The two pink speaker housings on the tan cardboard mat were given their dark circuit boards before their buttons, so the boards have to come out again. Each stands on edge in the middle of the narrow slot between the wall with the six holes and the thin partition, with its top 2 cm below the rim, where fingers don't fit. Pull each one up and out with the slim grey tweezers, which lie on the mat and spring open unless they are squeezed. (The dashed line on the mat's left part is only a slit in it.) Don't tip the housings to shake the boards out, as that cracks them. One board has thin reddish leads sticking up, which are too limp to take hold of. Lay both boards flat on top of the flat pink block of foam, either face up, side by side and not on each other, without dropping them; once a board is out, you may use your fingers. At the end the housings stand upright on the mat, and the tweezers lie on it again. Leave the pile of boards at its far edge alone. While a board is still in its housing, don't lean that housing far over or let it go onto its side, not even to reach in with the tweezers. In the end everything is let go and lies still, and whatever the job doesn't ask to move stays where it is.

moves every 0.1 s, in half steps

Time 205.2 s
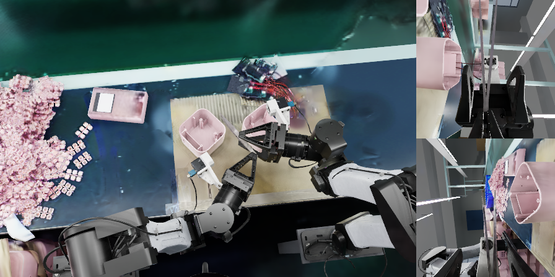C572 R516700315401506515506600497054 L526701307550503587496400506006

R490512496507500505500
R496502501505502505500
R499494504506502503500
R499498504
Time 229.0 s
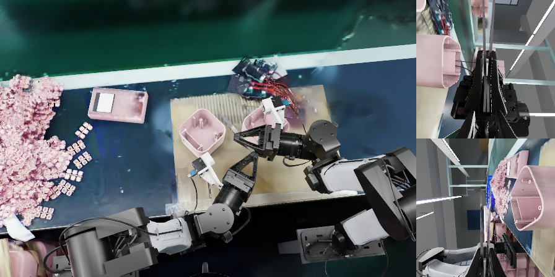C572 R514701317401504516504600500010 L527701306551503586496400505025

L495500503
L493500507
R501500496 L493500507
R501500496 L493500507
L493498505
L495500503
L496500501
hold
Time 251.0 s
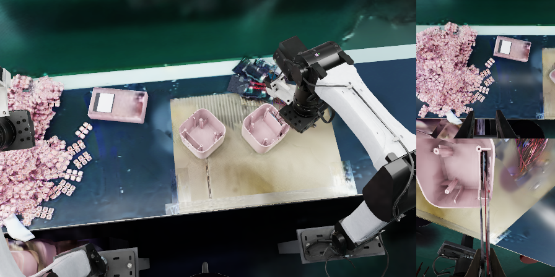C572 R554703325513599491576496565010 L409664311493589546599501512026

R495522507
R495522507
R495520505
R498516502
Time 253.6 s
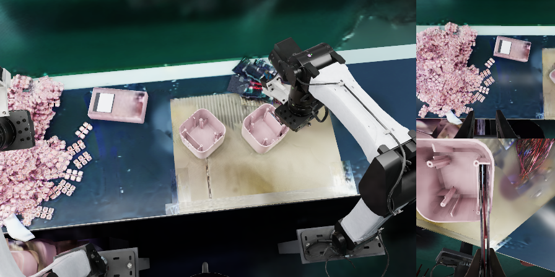C572 R553708327512599491576496565010 L409664311493589546599501512026

R500504502
R500504502
R500504502
hold
hold
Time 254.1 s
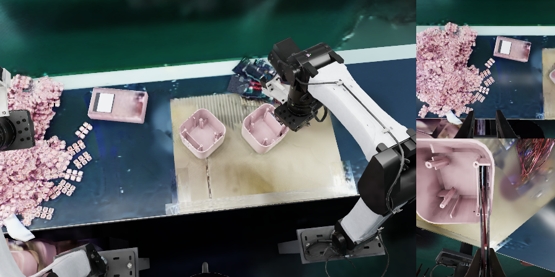C572 R553709327513599491576496565010 L409664311493589546599501512026

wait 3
R500500500
R498504502
R497506504
R497508504
R495508503
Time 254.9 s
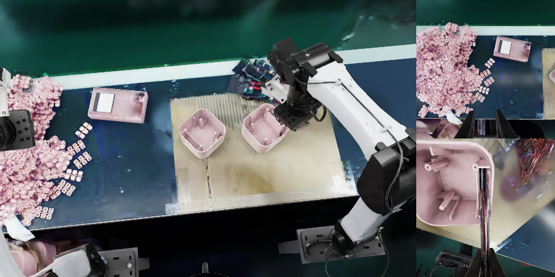C572 R552709328513599491576496565010 L409664311493589546599501512026

R495508503
R495508503
R493510505
R493514507
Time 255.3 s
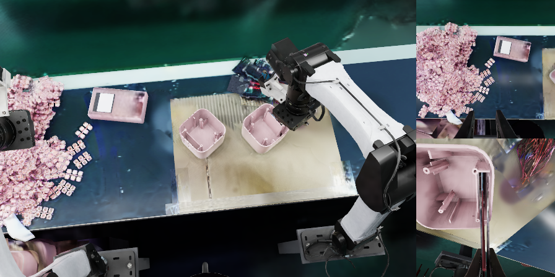C572 R552710329513599491576496565010 L409664311493589546599501512026

R491514507
R490516509
R493510505
R495506503
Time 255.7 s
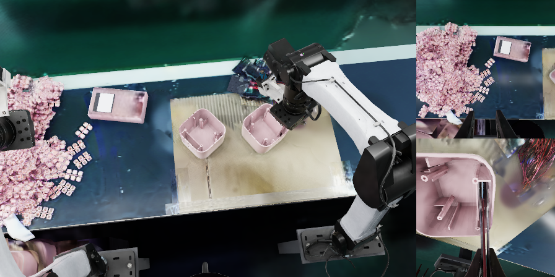C572 R551712330513599491576496565010 L409664311493589546599501512026

hold
hold
hold
R498502500502502500491
R498502500500502500491
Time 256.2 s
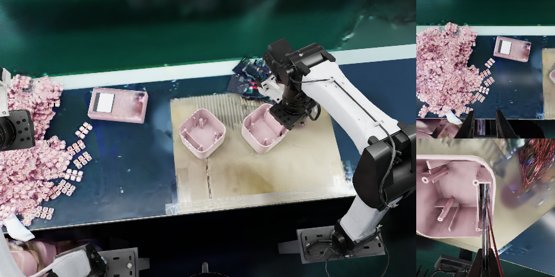C572 R551712330513599491576496565007 L409664311493589546599501512026

R500502500500500500494
R500502500500500500494
R500502500500500500494
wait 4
R500496500
R500492500
R500480500
R500468500
R500450500
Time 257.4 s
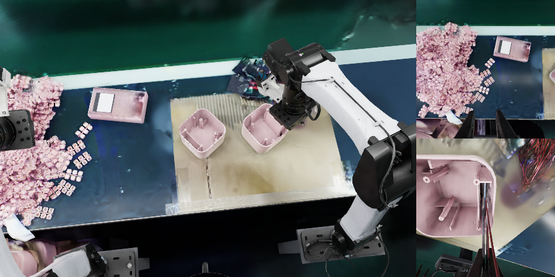C572 R550711330513599491576496565007 L409664311493589546599501512026

R500434500
R503426496502500500494
R508424491502500502494
R513424482503500505494
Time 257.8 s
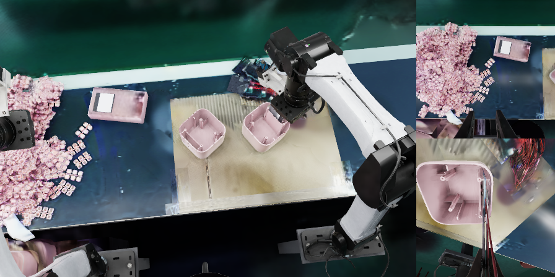C572 R550703331511599494576496565007 L409664311493589546599501512026

R516420476507500507495
R518422475509498510495
R516420476512498512494
R507426483518488503494
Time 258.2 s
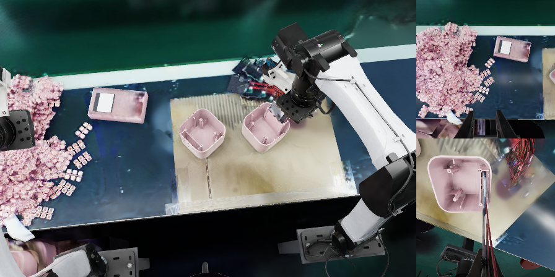C572 R551696329509600497577495564007 L409664311493589546599501512026

R498434489523478494494
R483444495529468485494
R470450499534462481494
R455456504540462480494
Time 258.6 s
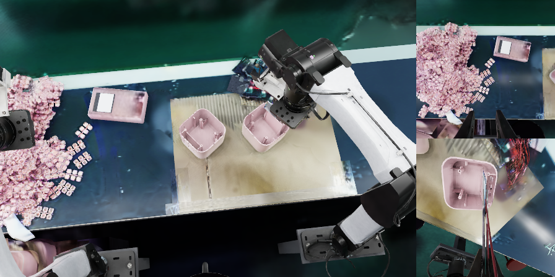C572 R546692327515599509565484574007 L409664311493589546599501512026

R445462513544464481494
R434472517544468481494
R430482519542472481494
R446488521535480486494
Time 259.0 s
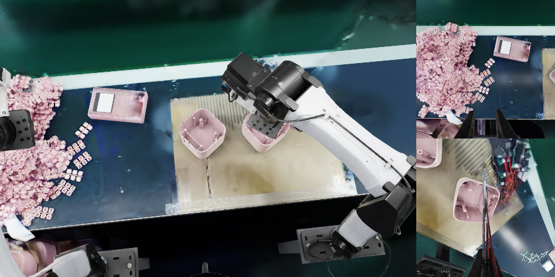C572 R534690327519594530547465581007 L409664311493589546599501512026

R441498525533484485494
R437502526533486485494
R427504524533486485494
R417504522535484488494
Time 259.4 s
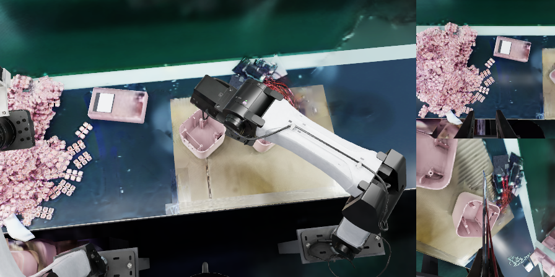C572 R523695328523588542535452581007 L409664311493589546599501512026

R416498526536486492494
R414494528537486494494
R438484528531492499494
R437486526531492499494
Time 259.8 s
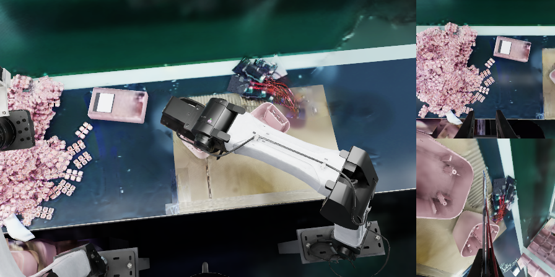C572 R511699329523581554525442577007 L409664311493589546599501512026

R433488527531492497494
R417494524533490495494
R434494519527492496494
R438494518527492496494
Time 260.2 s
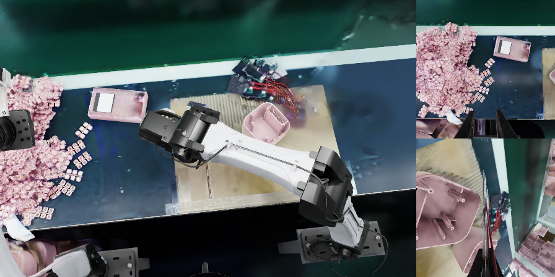C572 R500703330522575563518434573007 L409664311493589546599501512026

R435488524531492497494
R417490524535490498494
R434492517527492498494
R437496516527490496494
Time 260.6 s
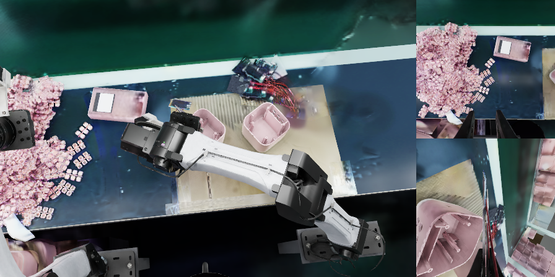C572 R489707331520568571513426567007 L409664311493589546599501512026

R434492519531490495494
R419494523535488496494
R434492517529490495494
R437496516529490495494
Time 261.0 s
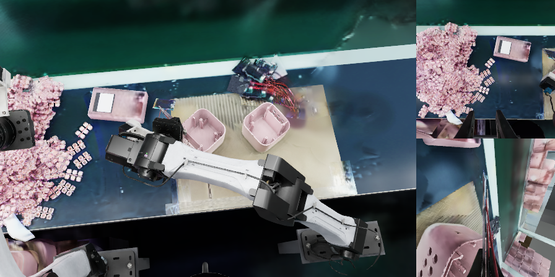C572 R478712331518559578507420559007 L409664311493589546599501512026

R434492519533492495494
R421496521537490496494
R438494516531492495494
R447494511532492493494
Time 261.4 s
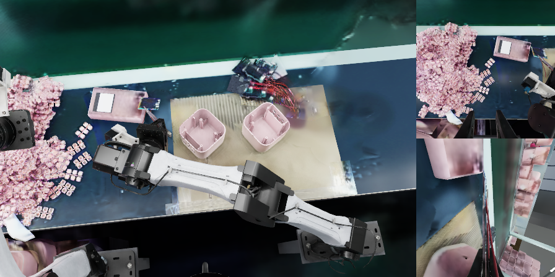C572 R468717333515550585502414550007 L409664311493589546599501512026

R453486514531494495494
R455480517531494499494
R457482513531494499494
R464482510529494499494
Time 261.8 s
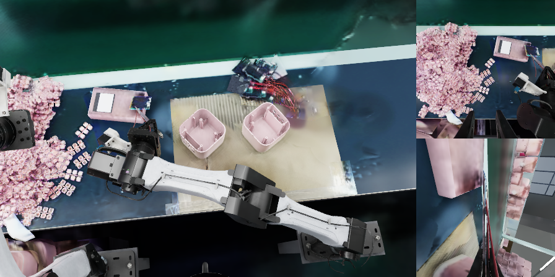C572 R462718334512541590499409541007 L409664311493589546599501512026

R468484509529496499494
R474490508525498496494
R483492507521500495494
R487494508521500495494
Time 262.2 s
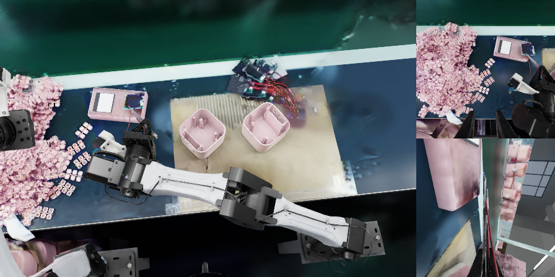C572 R459720334510534594497406534007 L409664311493589546599501512026

R487490508525498498494
R487490506526498500494
R485478506526498502494
R483452507521500508494
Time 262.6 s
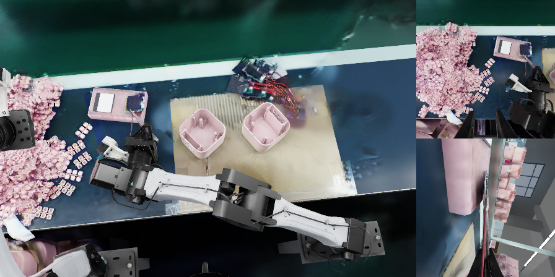C572 R459726334510525596492404525007 L409664311493589546599501512026

R483448507512500510494
R485446506509500510494
R491448505507500509494
R493450505507500507494
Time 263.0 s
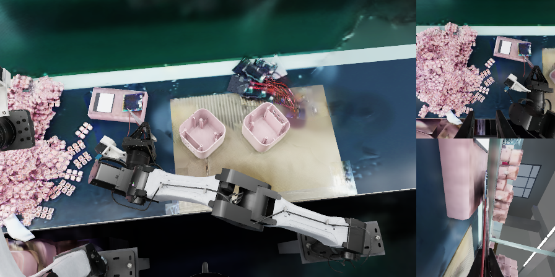C572 R457726335509523597492403524007 L409664311493589546599501512026

R493450503507502507494
R495450503507502509494
R495450503507502509494
R497458504505502507494
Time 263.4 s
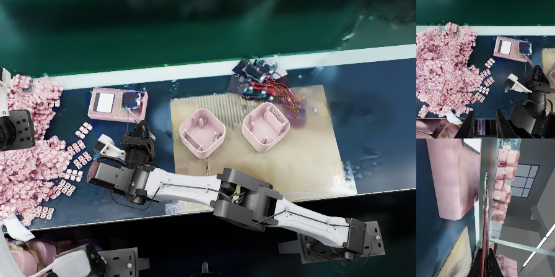C572 R457722335508522597494403522007 L409664311493589546599501512026

R498474502503502505494
R500496502
R502510500
R502516500
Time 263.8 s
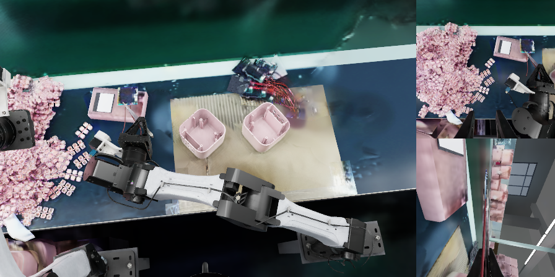C572 R456718335508520598497402521007 L409664311493589546599501512026

R502516500
R502514500
R502514500
R500514500
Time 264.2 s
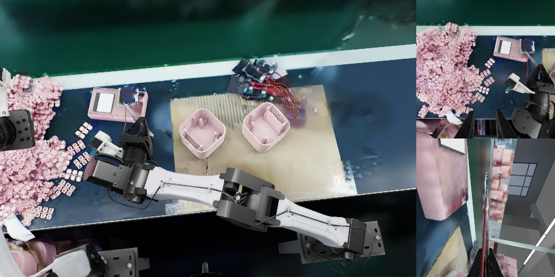C572 R456718335508521597496402521007 L409664311493589546599501512026

R500512500
R500512500
R500514500
R500514500
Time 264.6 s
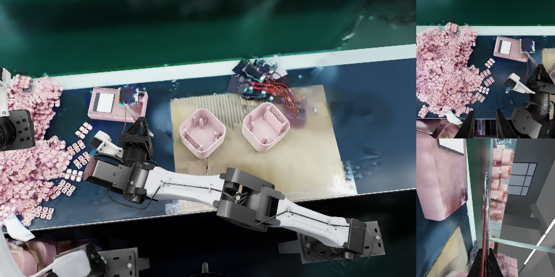C572 R456718335508521597497402521007 L409664311493589546599501512026

R500514500
R500512500
R500508500
hold
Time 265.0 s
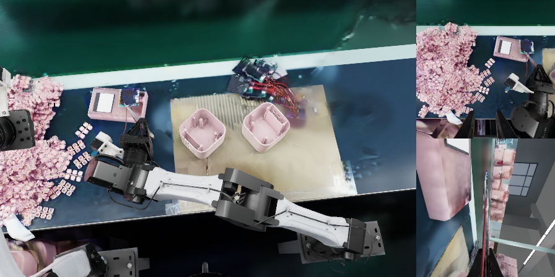C572 R456719335509521597496402521007 L409664311493589546599501512026

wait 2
R498504500
R496508501
R492518501
R490526500
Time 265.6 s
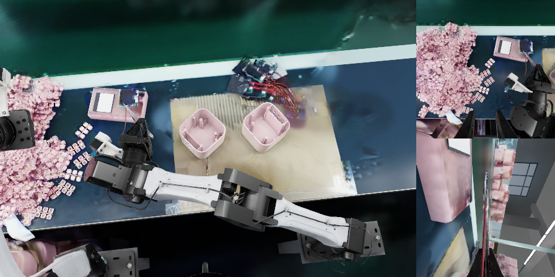C572 R456721335508521597496402521007 L409664311493589546599501512026

R492526501
R496524499
R496518499
R496512499
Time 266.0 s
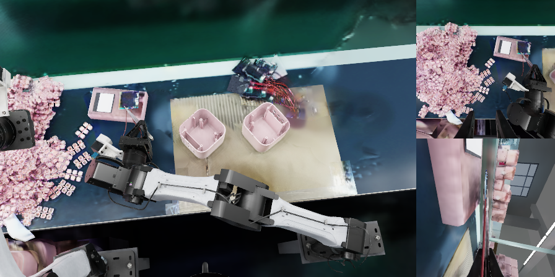C572 R455725335509521597495402522007 L409664311493589546599501512026

R496514499
R496516499
R496514499
R496510499
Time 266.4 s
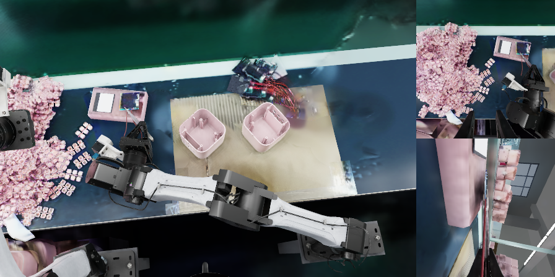C572 R455727335509521597494403522007 L409664311493589546599501512026

R496506499
R496502499
hold
R496502497501500504514
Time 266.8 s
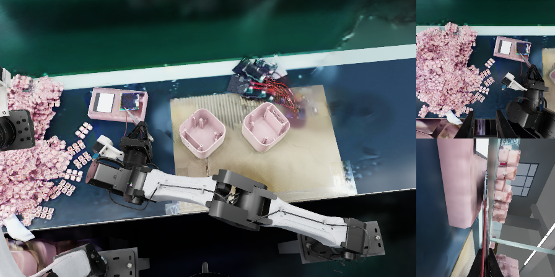C572 R455727335509521597495402521008 L409664311493589546599501512026

hold
hold
R500502498500500500490
R500500498500500500490
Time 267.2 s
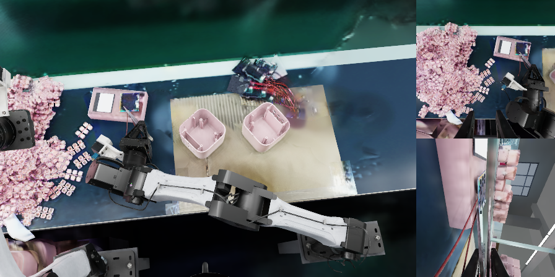C572 R455727335509521597497402521012 L409664311493589546599501512026

R500500498500500498495
hold
hold
hold
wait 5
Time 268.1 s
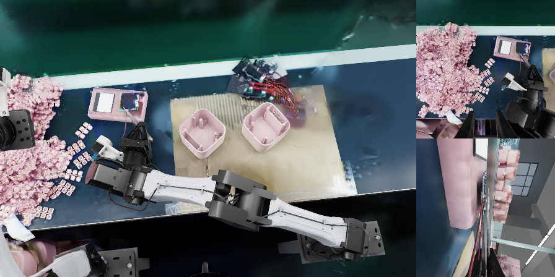C572 R455727335509521597496402521009 L409664311493589546599501512026

hold
R501500496
R502502490
R502502478
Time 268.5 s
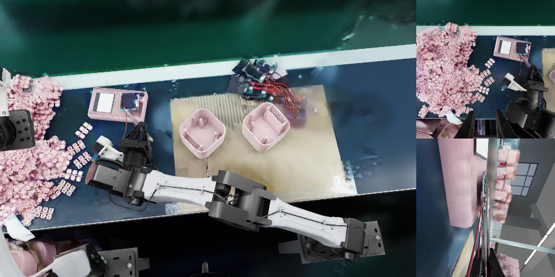C572 R455727335509521597495402521009 L409664311493589546599501512026

R501504468
R505494458495500507500
R510484453490500512500
R532466453480502521491
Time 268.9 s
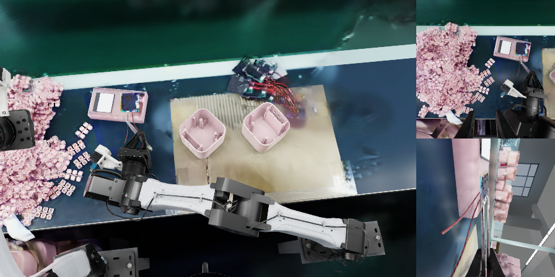C572 R455727328508522597497403522008 L409664311493589546599501512026

R552444456470502531491
R569426461465502537495
R575406466466502543495
R568412469470502546495
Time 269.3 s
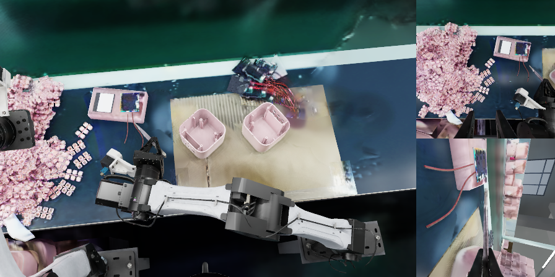C572 R466719322506535593507407535006 L409664311493589546599501512026

R570438469471502542495
R572460470469502537495
R574468470470500533495
R550472478477500529495
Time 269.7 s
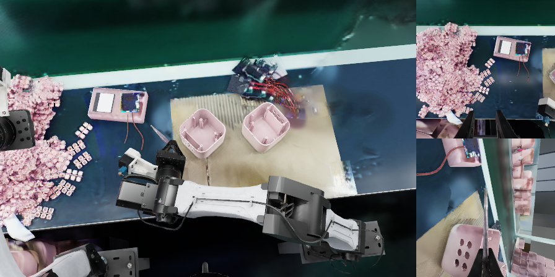C572 R478713317502546589519413545006 L409664311493589546599501512026

R550468480479500531495
R558470481479502531495
R581474477475500530495
R556472483479500527495
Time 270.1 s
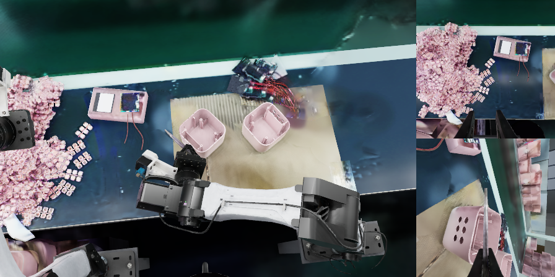C572 R488710314497553585526419552006 L409664311493589546599501512026

R555474485479500531495
R561482486479502531495
R585492480475502528495
R560486484480502525495
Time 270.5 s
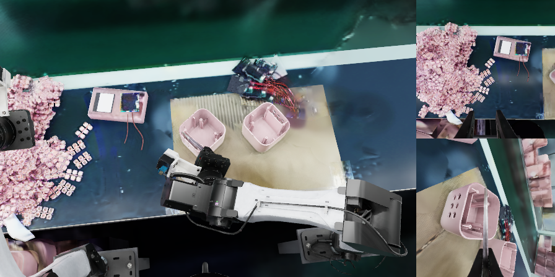C572 R499707311493559580534426558006 L409664311493589546599501512026

R556488483479500529495
R562500482477500529495
R585512478473500528495
R558502483480500525495
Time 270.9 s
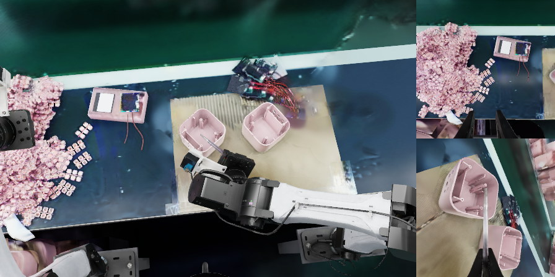C572 R511707309488565575541434563006 L409664311493589546599501512026

R550508482477498529495
R554522481475498530495
R575536476470498531495
R550520480477498527495
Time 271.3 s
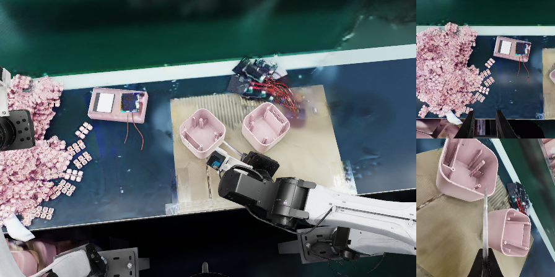C572 R522710308483570569548445568006 L409664311493589546599501512026

R532530479477496531495
R530548481475494530495
R544568477472494532495
R532572481474494534495
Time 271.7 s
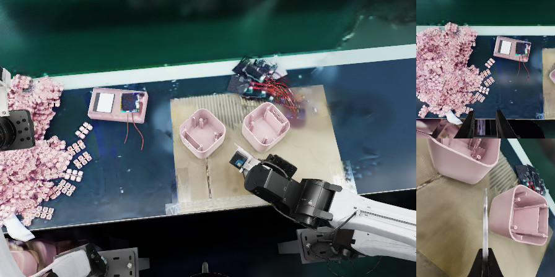C572 R532718306478575562555458572006 L409664311493589546599501512026

R505566483476492536495
R490564486480490535495
R484550487482490533495
R477526490489488529495
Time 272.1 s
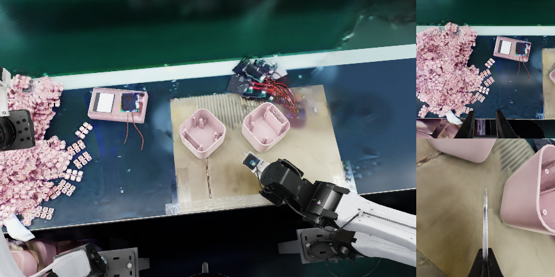C572 R536730304471579554560471575006 L409664311493589546599501512026

R473516493494488523495
R473516493497490520495
R483524493497492516495
R487522494498494514495
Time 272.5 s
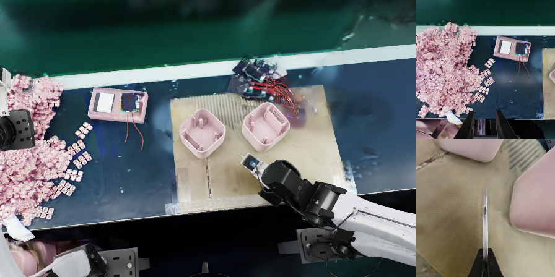C572 R534734304467579552559475577006 L409664311493589546599501512026

R487514496500494514495
R485512495500494512495
R487514496500494512495
R489516494498494510495
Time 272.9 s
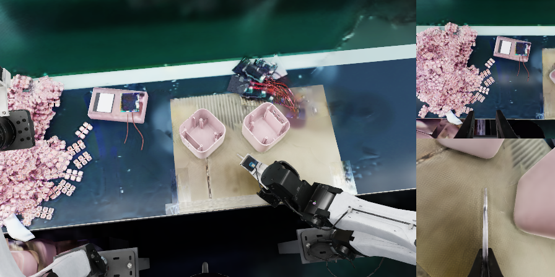C572 R534736304466578552559475576006 L409664311493589546599501512026

R491512494498494512495
R489504494500494512495
R491500494500494512495
R491500494498494510495
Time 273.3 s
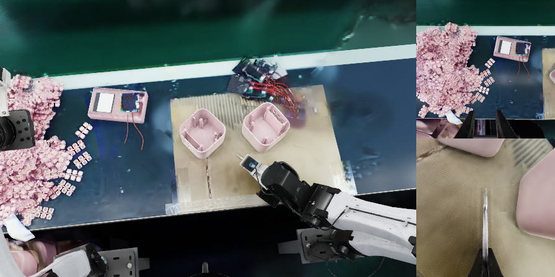C572 R533737304465578552560476576006 L409664311493589546599501512026

R493500493499494508495
R493502493499494508495
R495500493499494506495
R494496497499496506523
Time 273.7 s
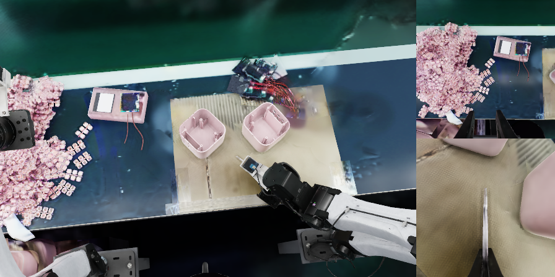C572 R533738304463577551559477578009 L409664311493589546599501512026

R494494499499498504523
R498496500500500502517
hold
hold
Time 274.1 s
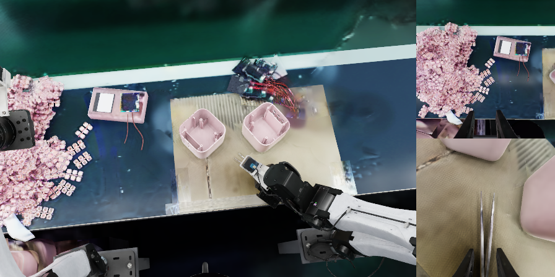C572 R532737304461577551559479578028 L409664311493589546599501512026

hold
hold
hold
hold
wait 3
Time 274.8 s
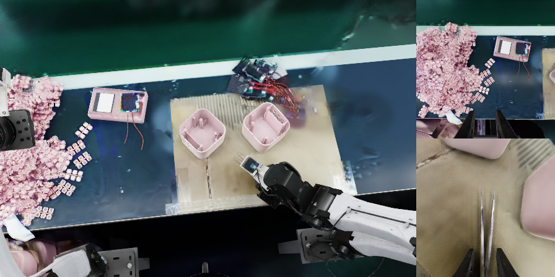C572 R533738303461577550559478578028 L409664311493589546599501512026

hold
hold
R498488500
R498476500
R509440508
